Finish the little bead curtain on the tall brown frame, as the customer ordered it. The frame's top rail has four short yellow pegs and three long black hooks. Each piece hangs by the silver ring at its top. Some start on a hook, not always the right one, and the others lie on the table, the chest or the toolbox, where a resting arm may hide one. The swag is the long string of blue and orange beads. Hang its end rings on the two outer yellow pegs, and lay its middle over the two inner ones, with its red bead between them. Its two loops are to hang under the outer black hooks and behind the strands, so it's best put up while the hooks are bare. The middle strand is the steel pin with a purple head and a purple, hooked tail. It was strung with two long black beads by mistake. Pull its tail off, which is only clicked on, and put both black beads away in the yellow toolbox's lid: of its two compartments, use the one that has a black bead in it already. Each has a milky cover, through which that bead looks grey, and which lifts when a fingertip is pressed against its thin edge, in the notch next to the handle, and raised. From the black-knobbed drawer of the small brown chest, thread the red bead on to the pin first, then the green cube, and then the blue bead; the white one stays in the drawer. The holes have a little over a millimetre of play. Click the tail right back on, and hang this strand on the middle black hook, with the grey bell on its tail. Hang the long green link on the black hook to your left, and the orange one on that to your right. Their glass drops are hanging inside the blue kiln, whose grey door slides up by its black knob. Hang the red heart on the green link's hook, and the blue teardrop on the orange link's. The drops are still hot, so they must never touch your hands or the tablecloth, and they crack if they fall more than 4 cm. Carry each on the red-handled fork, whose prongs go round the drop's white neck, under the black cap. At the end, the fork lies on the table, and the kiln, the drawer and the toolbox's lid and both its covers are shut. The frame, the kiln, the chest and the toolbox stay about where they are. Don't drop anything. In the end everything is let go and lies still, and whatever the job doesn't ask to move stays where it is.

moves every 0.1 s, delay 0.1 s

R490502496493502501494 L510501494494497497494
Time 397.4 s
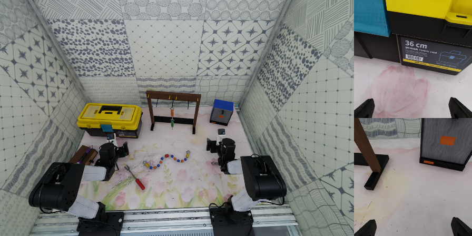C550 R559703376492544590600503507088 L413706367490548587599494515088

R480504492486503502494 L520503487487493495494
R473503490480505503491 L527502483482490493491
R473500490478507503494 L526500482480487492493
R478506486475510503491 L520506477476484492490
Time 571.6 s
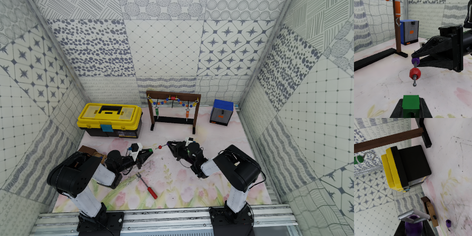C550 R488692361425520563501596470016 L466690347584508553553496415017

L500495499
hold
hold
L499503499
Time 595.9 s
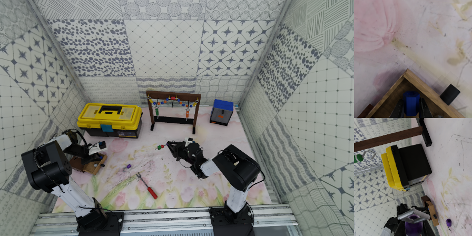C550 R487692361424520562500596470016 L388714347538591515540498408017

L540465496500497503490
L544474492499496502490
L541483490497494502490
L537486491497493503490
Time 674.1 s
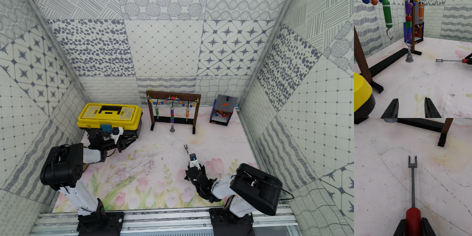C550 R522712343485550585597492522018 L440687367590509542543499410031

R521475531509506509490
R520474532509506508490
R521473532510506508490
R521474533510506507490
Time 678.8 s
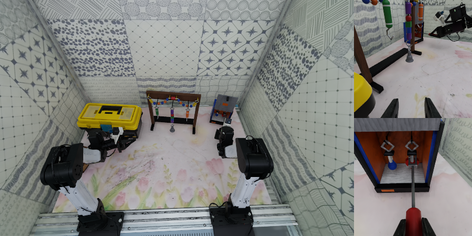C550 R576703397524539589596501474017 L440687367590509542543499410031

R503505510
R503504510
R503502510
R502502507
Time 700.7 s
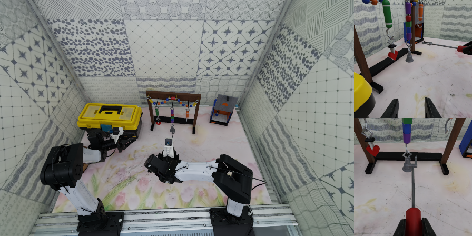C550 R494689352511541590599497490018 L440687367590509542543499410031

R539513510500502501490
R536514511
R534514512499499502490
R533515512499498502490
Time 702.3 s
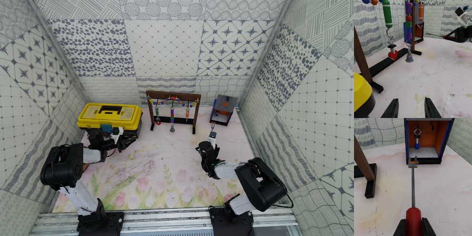C550 R552698370527539588596499471018 L440687367590509542543499410031

R516517529500493502490
R508513526500493502490
R503506534502493502490
R501501539504493503490
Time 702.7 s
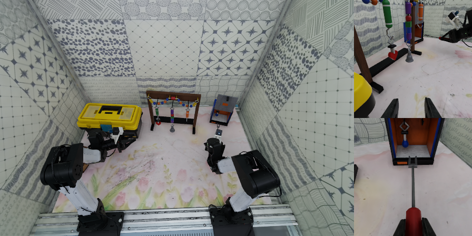C550 R561703376529541586595497469018 L440687367590509542543499410031

R503502541503494503490
R503505536502495502490
R498505530501494502490
R496506526501493502490
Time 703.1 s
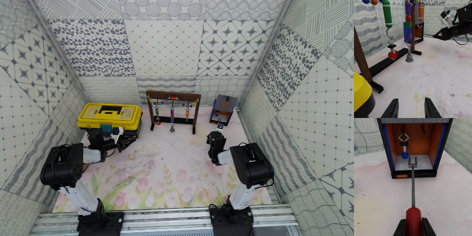C550 R564702387529539587595499469018 L440687367590509542543499410031

R496507521500494502490
R496509517499494501490
R495510515499494501490
R495511514498495501490
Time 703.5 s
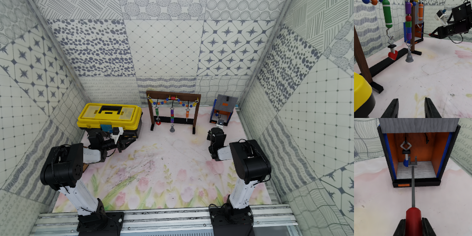C550 R565700393528538588595500470018 L440687367590509542543499410031

R495512513498495501490
R496512513498495502490
R496513512498495502490
R496514509498495502490
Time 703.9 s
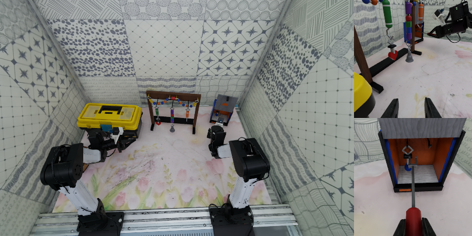C550 R565700396528537589595500470018 L440687367590509542543499410031

R494514506497495501490
R493514504497495501490
R493513504498495501490
R493512504498495501490
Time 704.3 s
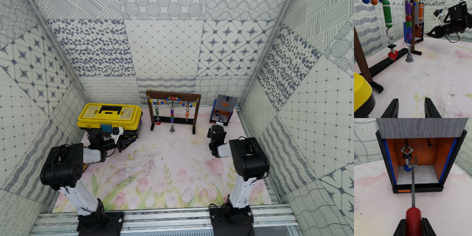C550 R566700397527538588596500470018 L440687367590509542543499410031

R493512504498495502490
R494509504499496501490
R496504503
R498500503
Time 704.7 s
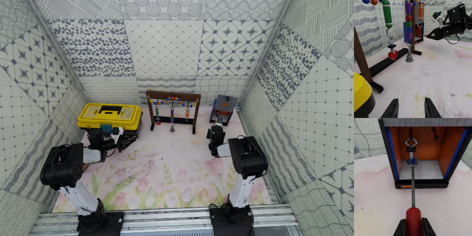C550 R564704397524541588596500474018 L440687367590509542543499410031

R500497502
R501496502
R501498501
hold
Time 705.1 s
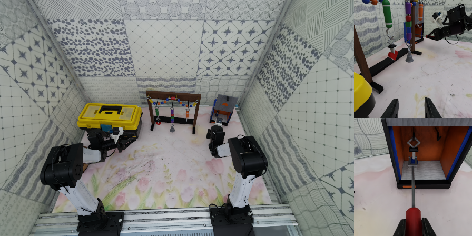C550 R564704398523540589597500475018 L440687367590509542543499410031

hold
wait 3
R501501501
R502501503
R503501505500501500490
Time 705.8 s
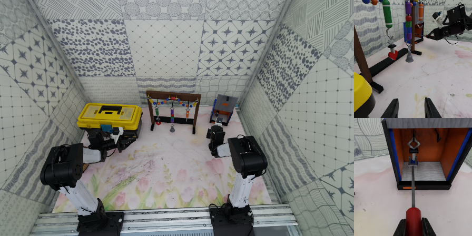C550 R564703398523539589597500475018 L440687367590509542543499410031

R504501507
R504501509500502500490
R503502510
R503502510500502500490
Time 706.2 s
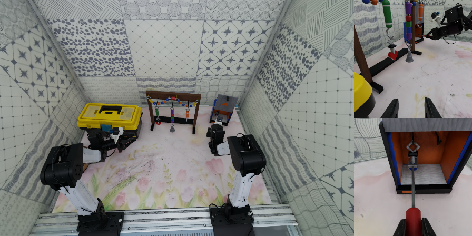C550 R565703401524538589597501474018 L440687367590509542543499410031

R504503509
R505503506
R505502505500502500490
R504502504
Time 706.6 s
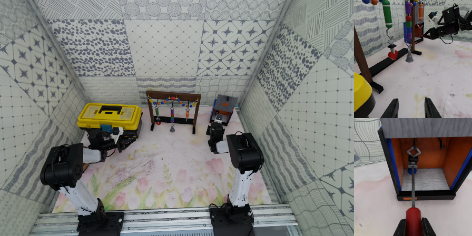C550 R565703404524537590596501473018 L440687367590509542543499410031

R502499502500501500490
R502495501
R502496499
R502496499
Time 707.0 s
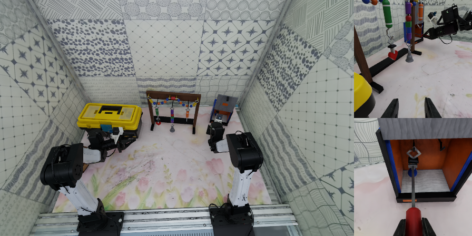C550 R565703405525537590596501473018 L440687367590509542543499410031

R502496499
R501496499
R501496499
R501496499
R501496499
R501496499
R501495500
R501494500
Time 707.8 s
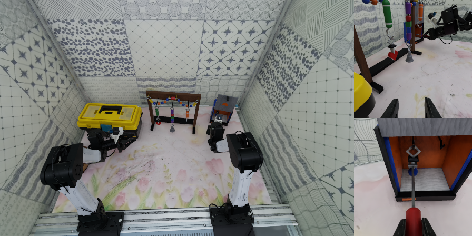C550 R565704405525538589596501473018 L440687367590509542543499410031

R501494500
R501496500
hold
hold
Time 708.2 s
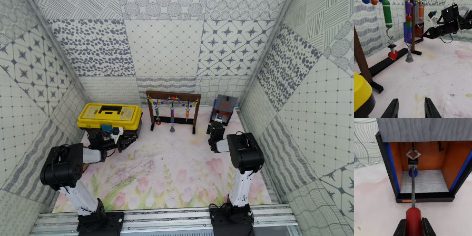C550 R566702405525538589596501473018 L440687367590509542543499410031

hold
R500497499502500500490
R499494498
R498492495
R496490492503499501490
R495494486
R494500481500498500490
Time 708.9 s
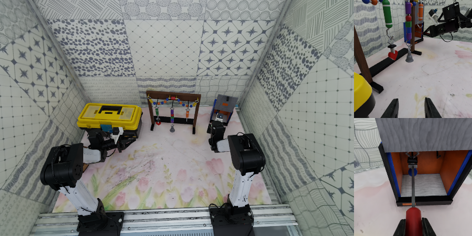C550 R566700404525536590596502473018 L440687367590509542543499410031

R492498476
R490495473
R486498467
R483502464501498501490
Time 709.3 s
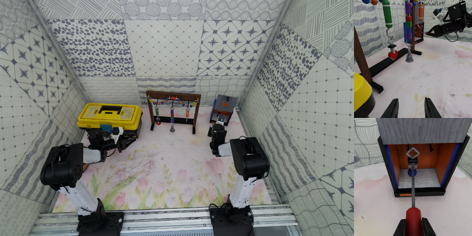C550 R566699397525537590596501473018 L440687367590509542543499410031

R481502463
R480499463
R473495467501499502490
R468493470501498502490
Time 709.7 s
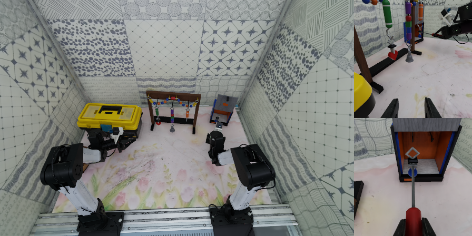C550 R560698386523537590597500475018 L440687367590509542543499410031

R465493473499498501490
R465499471497498501490
R477507476495500500490
R478510475494500499490
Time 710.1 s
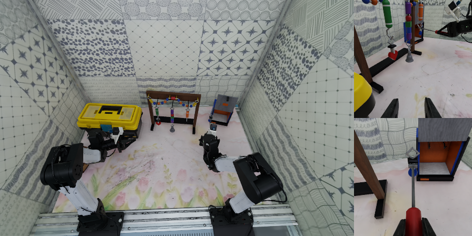C550 R548691379518533593598503480018 L440687367590509542543499410031

R477510474493500499490
R480509477494499499490
R477505477495499499490
R476504476495500498490
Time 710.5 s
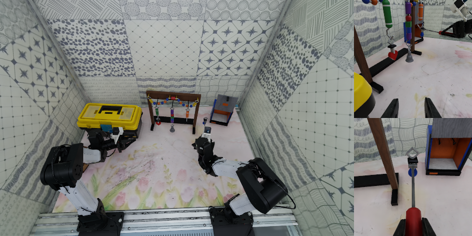C550 R540690373515535592598503483018 L440687367590509542543499410031

R479505480495500498490
R475500480496499499490
R475497480497500499490
R480498483
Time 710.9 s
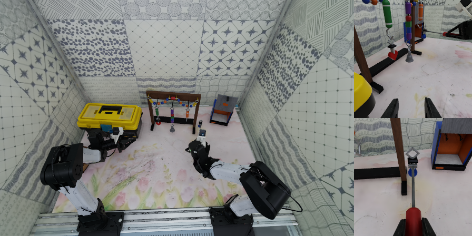C550 R532689367513537592599502485018 L440687367590509542543499410031

R476497481497500499490
R476497480497501498490
R481499483497501498490
R479498482498500498490
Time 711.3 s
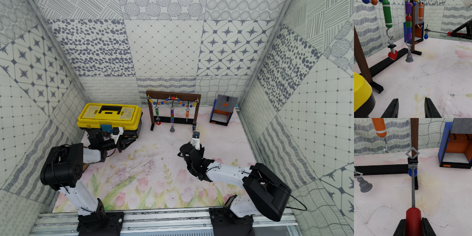C550 R522686361510538592599502489018 L440687367590509542543499410031

R484500483497501498490
R482500483497501497490
R487501487498501498490
R491504491498502497490
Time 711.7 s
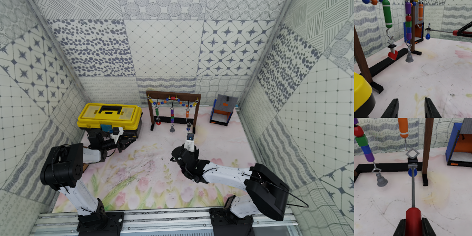C550 R514682357507539592600503491018 L440687367590509542543499410031

R493507494497502495490
R491506496497501495490
R494508500498500496490
R499510503498501495490
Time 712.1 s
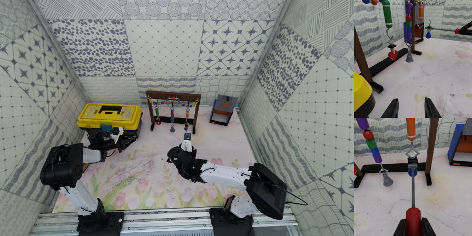C550 R511680356507539592600504491018 L440687367590509542543499410031

R502512505498501495490
R501511507498501496490
R501509509498501496490
R499507509499500497490
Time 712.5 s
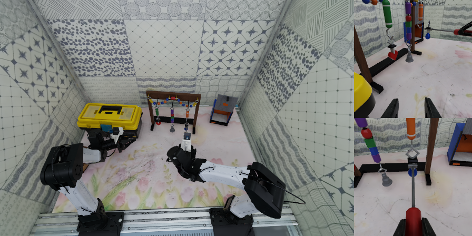C550 R512681357508540591599503490018 L440687367590509542543499410031

R497507506498499497490
R496508504498498497490
R495509502498498497490
R496510502498498497490
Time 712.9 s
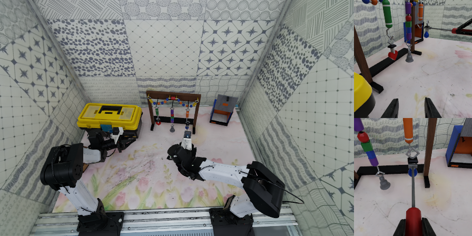C550 R512681358509539592599502489018 L440687367590509542543499410031

R496510501498498497490
R496511501498498497490
R497509500498499498490
R498506500
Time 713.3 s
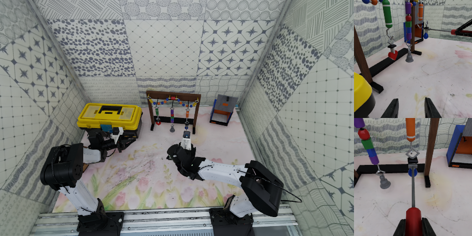C550 R512682359509539591599501490018 L440687367590509542543499410031

R499503500
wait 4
R499500502
R499500505500501500490
R499500507
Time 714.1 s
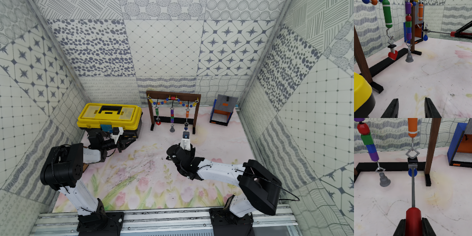C550 R511683359509540591600500490018 L440687367590509542543499410031

R500498509500502500490
R500497509
R499497509500502500490
R500498508
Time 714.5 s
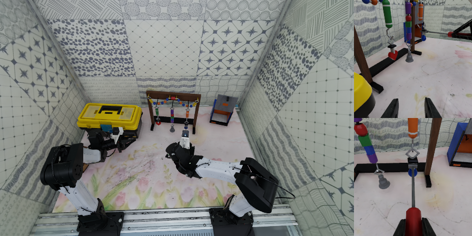C550 R511683361510540591599500489018 L440687367590509542543499410031

R500499508500502500490
R501500507
R500501507499502499490
R500500505
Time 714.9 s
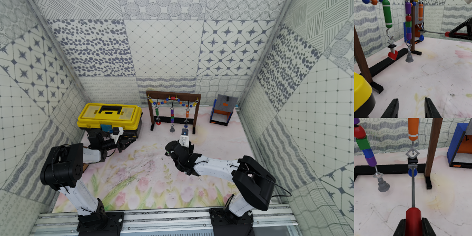C550 R511684363512541591599500487018 L440687367590509542543499410031

R501499503
R502500500
R503501500
R503501500
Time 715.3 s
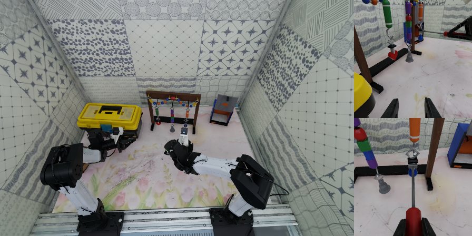C550 R510683364512540591599500487018 L440687367590509542543499410031

R503501500
R503501500
R502500500
hold
hold
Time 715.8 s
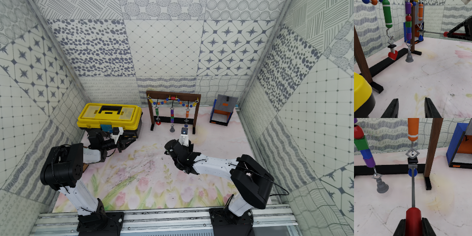C550 R511684365513541590599499486018 L440687367590509542543499410031

hold
R500502502
R500504504500501500490
R500504504
R499505504500501499490
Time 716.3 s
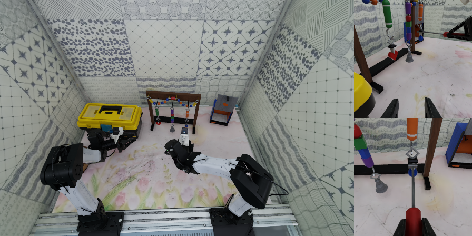C550 R511684365514542590599498486018 L440687367590509542543499410031

R499505503
R499507503499501499490
R499508502
R499505502
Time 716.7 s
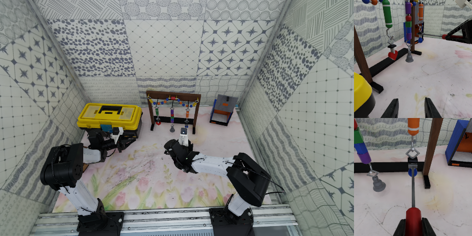C550 R511687366515543589599496485018 L440687367590509542543499410031

R500504501
hold
hold
hold
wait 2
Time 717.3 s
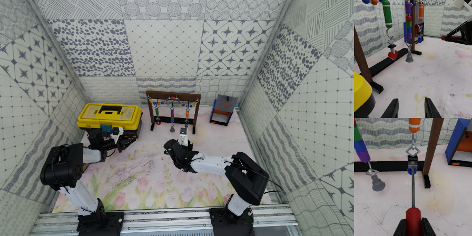C550 R511687366516543589599495485018 L440687367590509542543499410031

hold
hold
hold
hold
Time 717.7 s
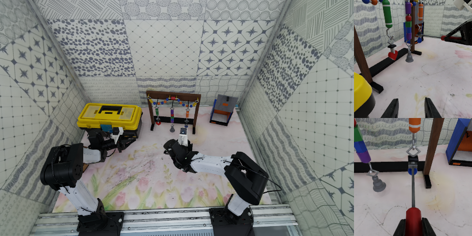C550 R511687366515543589599496485018 L440687367590509542543499410031

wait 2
R500501498
R499501497500499499490
R499501493500498499490
R499501488500497499490
R501502489500497499490
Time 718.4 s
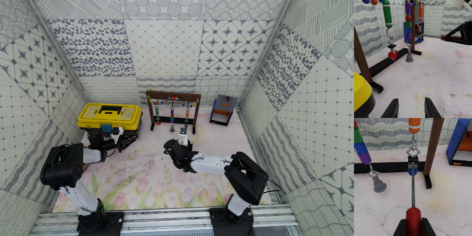C550 R511688366515542589599497485018 L440687367590509542543499410031

R500499487500497499490
R498493488501496500490
R498493486501496500490
R499494486500496500490
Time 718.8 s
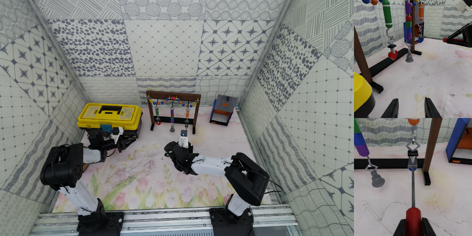C550 R511689364514543589599496486018 L440687367590509542543499410031

R499494486500496500490
R499495486500496500490
R500496488500497499490
R500497490
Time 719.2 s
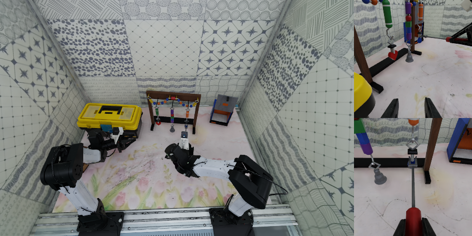C550 R511688361512543590599496488018 L440687367590509542543499410031

R500497493
R500497493
R501497493
R501497493
R501498494
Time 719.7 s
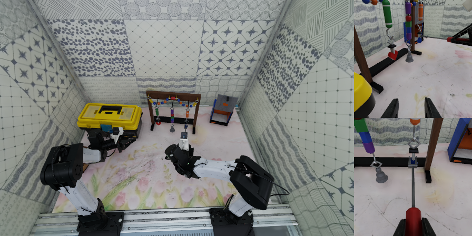C550 R511688360511543590599497489018 L440687367590509542543499410031

R501499497
R501500499
hold
hold
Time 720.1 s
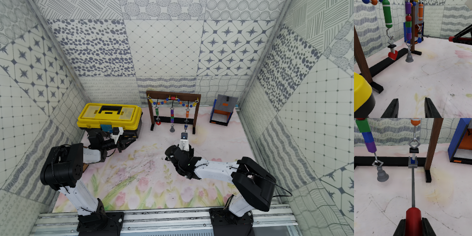C550 R511688359511543590599496490018 L440687367590509542543499410031

hold
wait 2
R502502489
R505504479
R518510478500502501490
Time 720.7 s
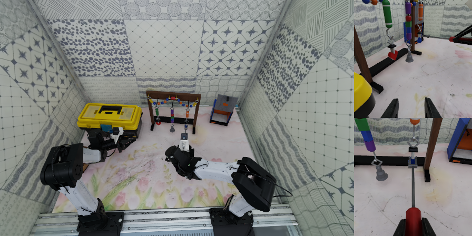C550 R511688358511543590599495491018 L440687367590509542543499410031

R530514485500504502490
R536516492500505503490
R537516497501505504490
R535514501502505506490
